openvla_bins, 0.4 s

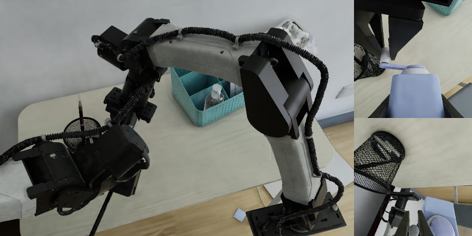R -127 37 696, -39 80 46, 91 41 5, 11. L -110 96 646, 14 1 99, 95 28 -14, 57. Camera 739, 1 -53 -85

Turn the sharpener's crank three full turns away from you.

154 153 143 127 129 128 26 128 128 128 128 128 128 42
